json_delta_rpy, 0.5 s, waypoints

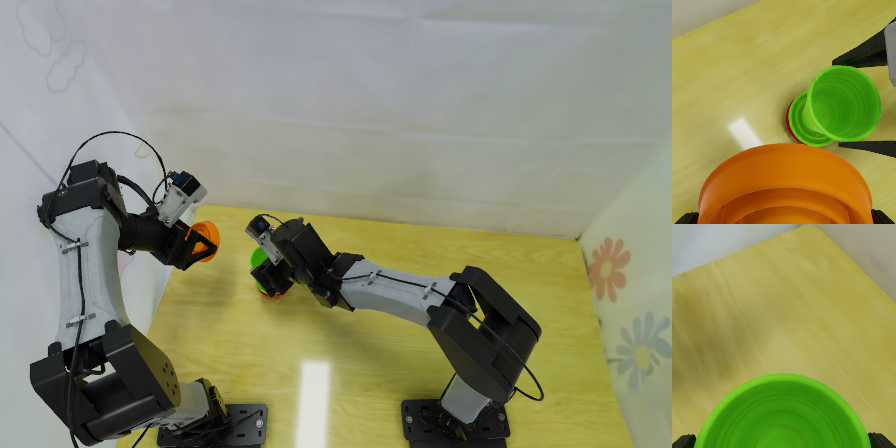R 295 131 122, 49 60 -63, 77 -63 0, 77. L 286 246 218, 34 -50 -80, -63 -75 20, 74. Camera -86 5 852, 54 -2 -84, -2 -100 1

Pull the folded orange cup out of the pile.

{"right": {"position": {"x": -0.8, "y": -0.3, "z": -2.1}, "rotation": {"roll": -0.1, "pitch": 0.2, "yaw": -0.1}, "grip": 1.00}, "left": {"position": {"x": -0.1, "y": -0.1, "z": 0.2}, "grip": 0.63}}
